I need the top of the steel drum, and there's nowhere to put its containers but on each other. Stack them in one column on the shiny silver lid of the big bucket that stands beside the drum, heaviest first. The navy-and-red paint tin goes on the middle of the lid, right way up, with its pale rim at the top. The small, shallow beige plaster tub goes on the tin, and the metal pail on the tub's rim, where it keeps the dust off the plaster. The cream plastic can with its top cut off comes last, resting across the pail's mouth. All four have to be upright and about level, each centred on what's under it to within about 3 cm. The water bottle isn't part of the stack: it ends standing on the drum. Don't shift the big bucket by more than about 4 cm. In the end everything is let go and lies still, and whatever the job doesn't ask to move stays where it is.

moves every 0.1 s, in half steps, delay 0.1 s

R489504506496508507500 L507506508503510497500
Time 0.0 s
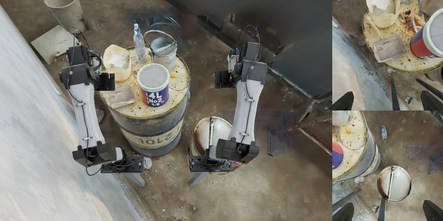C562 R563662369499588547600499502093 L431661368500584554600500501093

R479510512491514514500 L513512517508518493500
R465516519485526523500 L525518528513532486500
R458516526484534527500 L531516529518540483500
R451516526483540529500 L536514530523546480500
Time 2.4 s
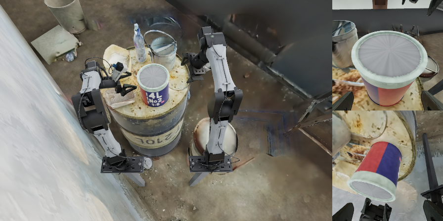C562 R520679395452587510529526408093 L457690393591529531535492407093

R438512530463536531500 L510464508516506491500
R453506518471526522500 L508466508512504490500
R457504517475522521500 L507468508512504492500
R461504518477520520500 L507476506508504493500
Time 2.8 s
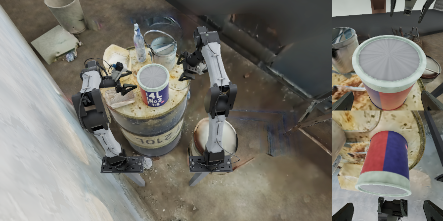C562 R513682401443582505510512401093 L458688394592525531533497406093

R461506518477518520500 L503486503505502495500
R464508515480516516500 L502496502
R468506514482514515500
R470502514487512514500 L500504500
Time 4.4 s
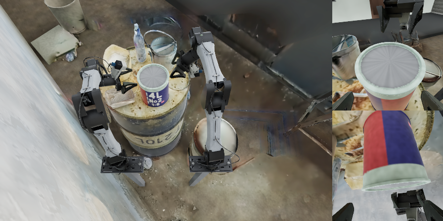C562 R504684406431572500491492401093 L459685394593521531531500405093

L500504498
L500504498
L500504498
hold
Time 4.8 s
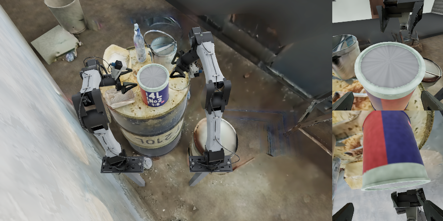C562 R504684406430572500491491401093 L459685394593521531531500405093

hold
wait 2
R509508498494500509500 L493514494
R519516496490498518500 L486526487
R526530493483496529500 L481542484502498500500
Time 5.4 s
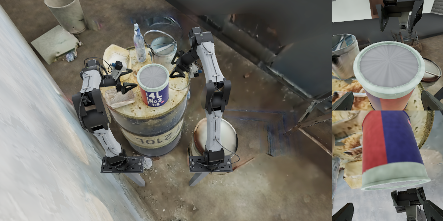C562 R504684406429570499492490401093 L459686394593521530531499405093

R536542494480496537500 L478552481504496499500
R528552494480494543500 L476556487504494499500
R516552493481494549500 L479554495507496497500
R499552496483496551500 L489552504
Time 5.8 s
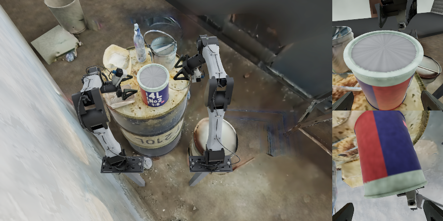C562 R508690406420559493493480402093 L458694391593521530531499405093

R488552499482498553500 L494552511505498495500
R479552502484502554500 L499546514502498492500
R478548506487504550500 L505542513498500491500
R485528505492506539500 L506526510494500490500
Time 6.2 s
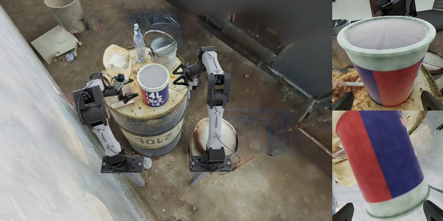C562 R506702406407534486502466406093 L457706393593520532532504405093

R486520507495506532500 L508518508496500491500
R487516505496508528500 L510514508498502491500
R489520504494508525500 L511514506496502491500
R486518497501500515500 L513506507495502495500
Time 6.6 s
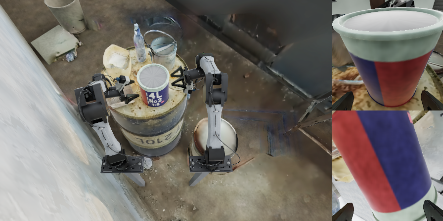C562 R504707407403520487505463407093 L458711394593520531531502405093

R483510492509494504500 L515494505494502499500
R482504490515490495500 L518488504493504503500
R485496493516490493500 L511488505497502503500
R489496495519490490500 L508484510500502508500
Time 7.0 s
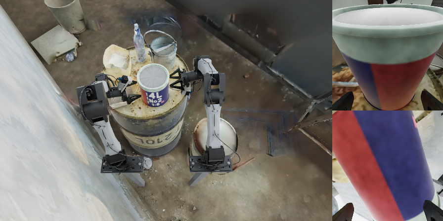C562 R501709407403517486508465407093 L461712395594520529529499404093

R491496496521490488500 L508480512498500510500
R491498494521488486500 L509474514500502510500
R493492494519490490500 L505470515502500509500
R497490497516494493500 L499468516507500508500
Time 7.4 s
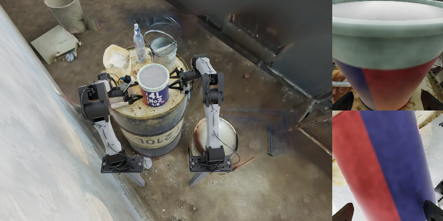C562 R499710406404523482510471405093 L463713394593524526528496404093

R503492497509496496500 L495468513507498506500
R503490495507498497500 L495466515509498504500
R503488497508498500500 L495466513510498502500
R503490497506498499500 L495464513510500502500
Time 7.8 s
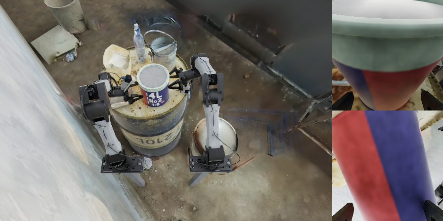C562 R499710406405525482511473404093 L463714394593526526528495404093

R503490497506498499500 L497468512510500502500
R503490497 L498478510508500502500
R500488498 L500492502
R500488498
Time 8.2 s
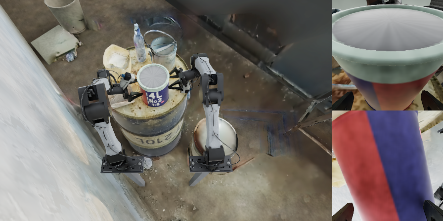C562 R499711406405526481512475404093 L463710396593526527528499404093

R500488498
R500490498
R500492498
hold
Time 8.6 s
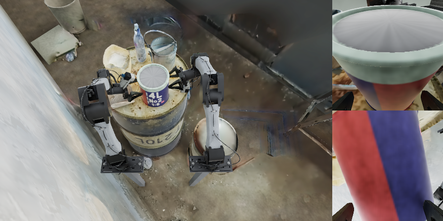C562 R499709406405526481512476404093 L463709396593526527528500404093

hold
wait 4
R488502499 L512502503
R478504499 L523500507
R470498496 L529500500498502498500
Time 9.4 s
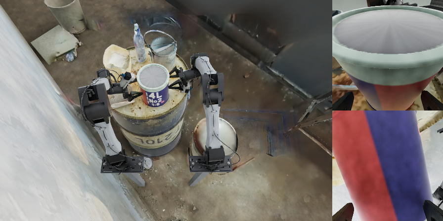C562 R499710406405526481512477404093 L463709397593526528528501404093

R468492489493498503500 L529500490495504495500
R461488481491496504500 L537496479493508492500
R451486479492492508500 L546492477496512491500
R444484476494490511500 L551488474498514489500
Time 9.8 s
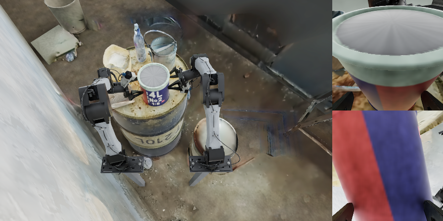C562 R498710406405528483511477403093 L464709398592526529530501404093

R438482474495490511500 L555486473499516487500
R435480471495488513500 L560484470499516487500
R433480469493488513500 L560484470499518487500
R430478466495488513500 L564482467497518485500
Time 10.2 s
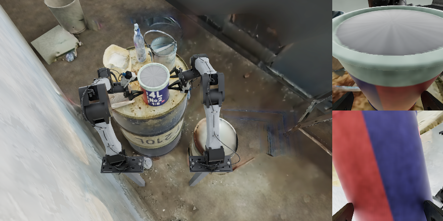C562 R498710406405528483511477403093 L464709398592526529530502405093

R424478463493486515500 L569480466498520483500
R419476460493484515500 L571480464498522481500
R417474459492484517500 L574478463498522481500
R417474459492484517500 L573478465498522481500
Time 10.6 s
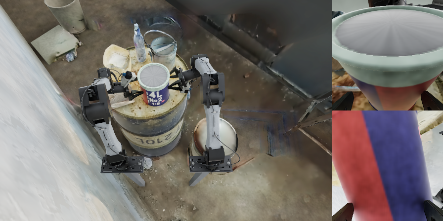C562 R498710406405528483511477403093 L464709398592526529530502404093

R419476460492484517500 L574478463498522481500
R419476460492484517500 L573478465498522481500
R419476460492484517500 L573478465498522481500
R419474460492484517500 L573478465498522481500
R417474459492484517500 L573478465498522481500
R417476459492484517500 L573478465498522481500
R419476460492484517500 L573478465498522481500
R419476460492484517500 L572482458498522481500
R419476460492484517500 L574482453498522481500
R416476461492484517500 L574484451496522481500
R416476461492484517500 L567486455496520483500
R420476464493486515500 L500500500500500500500
R424476465495486515500 L500500500
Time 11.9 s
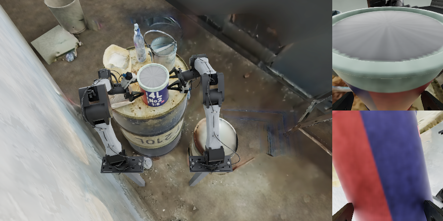C562 R498710405405527482511477403093 L465709396593525528529500404093

R424476465495486515500 L502500498
R424476465495486515500 L502500498
R424476465495486515500 L502498498
R426476463495486515500 L504498499
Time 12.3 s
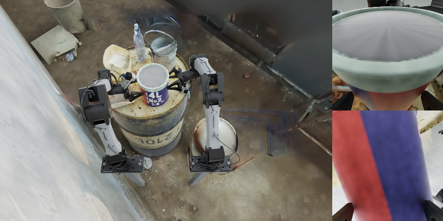C562 R497710405405527482512477403093 L464709396592526528529499404093

R428476464495486515500 L506498499
R428476464495486515500 L506498499
R428476466495486515500 L515496497503506497500
R428476466495486515500 L524492495503510495500
R426478465495486515500 L530488492504512493500
R426478465495486515500 L537488492504514491500
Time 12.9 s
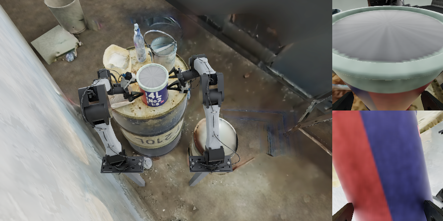C562 R497710405405527482512477403093 L464709396592527528529499404093

R428478466495486515500 L543486489505514487500
R428478466495488515500 L543486489507514487500
R428478466495488515500 L548484486505516485500
R426478465493486513500 L552482485506518483500
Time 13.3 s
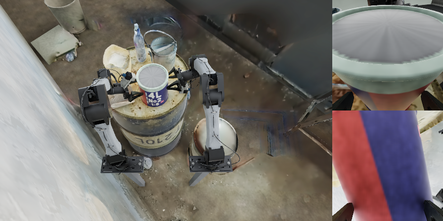C562 R497710405405527482512477403093 L464709396592527528529499404093

R426478465493486513500 L559480484506520481500
R425478467495486513500 L561478483506520481500
R426478465493486513500 L561480483506520481500
R426478465493486513500 L561480483506520481500
R426478465493486513500 L559480482506520481500
R426478465493486513500 L559480482506520481500
R426478465493486513500 L559480482506520481500
R426478465493486513500 L559480482506520481500
R426478465493486513500 L561480483506520481500
R426478465493486513500 L561480483506520481500
R423466467496486518500 L562466481509522477500
R423454469497488522500 L562454479512522472500
R419434470500488529500 L561438474515524467500
R417414468499488534500 L562420470521524462500
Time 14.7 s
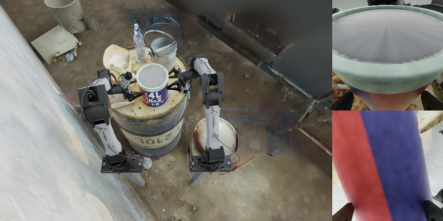C562 R497710405405527483511478403093 L464709396592527528529499404093

R417400468506486536500 L558410470521524460500
R415384467514484538500 L557402465520522457500
R415386467514484538500 L557402465519522459500
R414388471516486538500 L556404467521522460500
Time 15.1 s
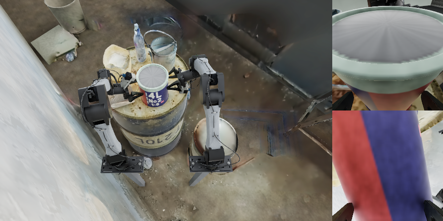C562 R497709404405527482512477403093 L464708395592526528530499404093

R417374468522484540500 L555396463528522463500
R417378466518484539500 L556400461525524462500
R417384466514486540500 L556404461520524463500
R419376466524484540500 L554400460530524468500
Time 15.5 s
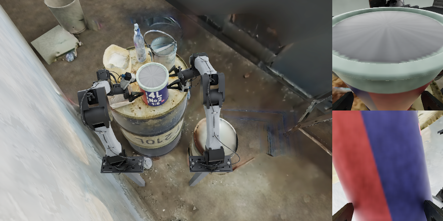C562 R497706404406528482513480403093 L464706395592524530531502405093

R419380466520484539500 L554404460528526467500
R417386466518486539500 L554408460521526468500
R427388470520488539500 L560408460531530472500
R440384466516490538500 L570404452538532476500
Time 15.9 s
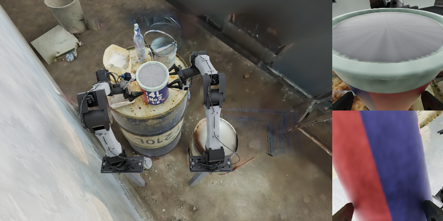C562 R497702404405527483514486402093 L465703394592522533532508405093

R440390466512490537500 L570408450534532475500
R435396471512490537500 L565418457526532475500
R428404472508490537500 L560426458518532475500
R426410474507490534500 L558432457518532475500
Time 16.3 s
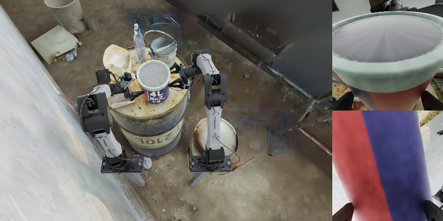C562 R499699403405527483514489402093 L466700393592519534531515406093

R425410476509490535500 L558432459520532476500
R426410474509490535500 L558432459520532476500
R426410474509490535500 L558432459520532476500
R426410474509490535500 L558432459520532476500
R433408471517490536500 L565428457521532478500
R439404468524488538500 L571424454521532480500
R453398463529490537500 L582418450528532484500
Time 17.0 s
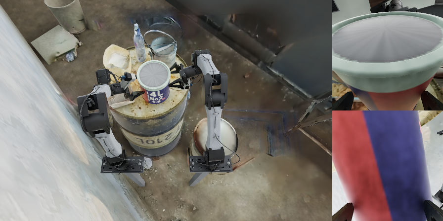C562 R499699403405527484514490401093 L466699393592519533531516406093

R461394463537490539500 L591414448536532487500
R470388461543494538500 L596414445539534490500
R476388458545494536500 L601416442540534494500
R481394457546496533500 L603420441542534495500
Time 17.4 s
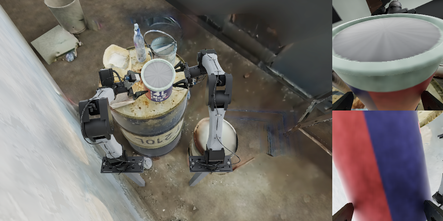C562 R504695402404526487513501401093 L471695392592518534528528408093

R482398459549496531500 L603426441544534497500
R487404458549498531500 L603432439542534497500
R490408459549498529500 L606434437543534499500
R495414458549498527500 L608438435543534499500
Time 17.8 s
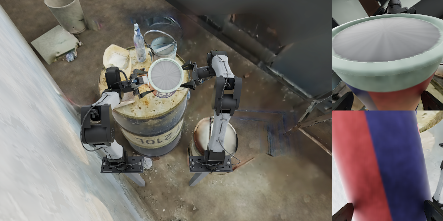C562 R513689398404527497509520402093 L480689390593515533523546414093

R499416459552498526500 L608438435543534499500
R503422458555500522500 L611442434546534498500
R507428457555500520500 L611446430547532498500
R509436457553500518500 L613452430546532498500
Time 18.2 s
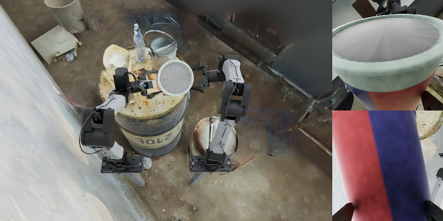C562 R526686392405529510502539408093 L493686387595513530516561423093

R511444457552502515500 L614460429544530497500
R490448469544498516500 L591464438536528495500
R492456470540498513500 L591476438531528497500
R498462471538500512500 L597486439531528497500
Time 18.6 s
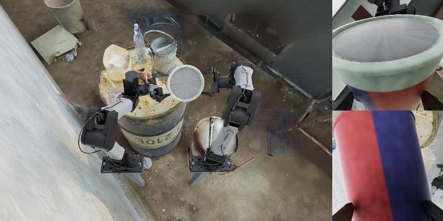C562 R537685387407530520498551414093 L503685383596511527511571430093

R493464474534498512500 L592488442528528496500
R497472475533500509500 L595492441528526496500
R500480471533502507500 L596494437529526496500
R493478474529500506500 L589492439525526497500
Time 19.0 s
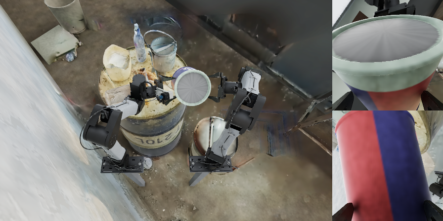C562 R546687382410531529494559419093 L512687379597510523508577437093

R497484477527500506500 L589492438526526495500
R501492478527500506500 L592494436528526494500
R494490480525500506500 L585490437526526495500
R494500480521500507500 L583494436524526495500
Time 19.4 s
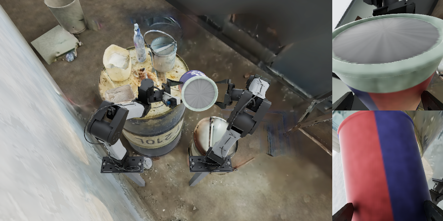C562 R554691377413533536492563423093 L519691376597510521505580441093

R498510483519500506500 L586492435526526493500
R492506488517498506500 L579490437524524493500
R493520486513498507500 L580492433522524493500
R497532487510498508500 L582494432524526493500
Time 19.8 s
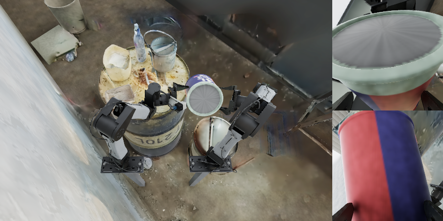C562 R561696373416534543489566426093 L527696373598511519502583444093

R492532488508496508500 L578490433522526493500
R495542485506496510500 L583492430522526493500
R498544481507496508500 L588490427525528489500
R493540484506496510500 L581482428523528489500
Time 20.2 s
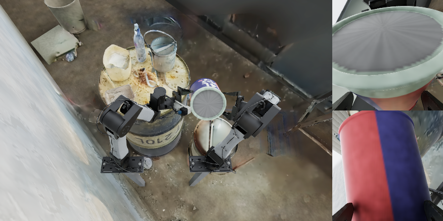C562 R567702369419534547487568428093 L533703371597513519499584446093

R494548480502494511500 L586482426521530488500
R494552478502496511500 L589480427523530487500
R490546481502494511500 L585472430524530485500
R491550477499494512500 L589474429524532485500
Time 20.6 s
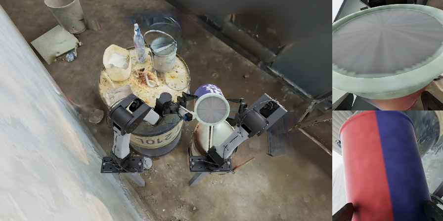C562 R573711364421535550485568428093 L539712368597516519496584446093

R493554476497496512500 L595474429524532483500
R490546481497496514500 L591464432523532480500
R491552477497496514500 L591470428520532482500
R493558476495496515500 L592472426521532480500
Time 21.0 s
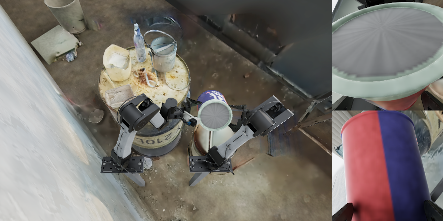C562 R578719360422536551484568428093 L544720364597519518494584446093

R488548479497496516500 L589464429521532480500
R490550479494496517500 L589466427519532480500
R492546482495496515500 L589462427517532477500
R491548484495496515500 L588464427517532477500
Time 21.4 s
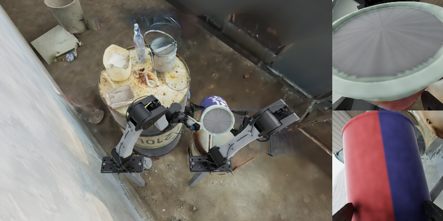C562 R583728356424537553482567428093 L549728361596521516491583446093

R485542482492496517500 L582460426515534477500
R480534488492496517500 L577452429516534475500
R478528489494498517500 L575448430516534475500
R475524491494498517500 L572444432516534475500
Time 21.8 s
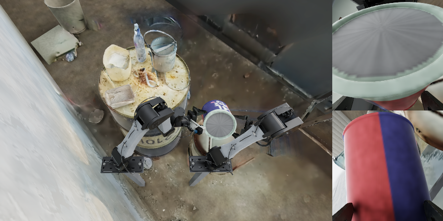C562 R587735354425538553481566427093 L553734358596522515490583444093

R473518494494498519500 L569438435516532475500
R470514498496498520500 L567434437516532475500
R469514499495498521500 L567434437516532473500
R470516498495498521500 L567436435516532473500
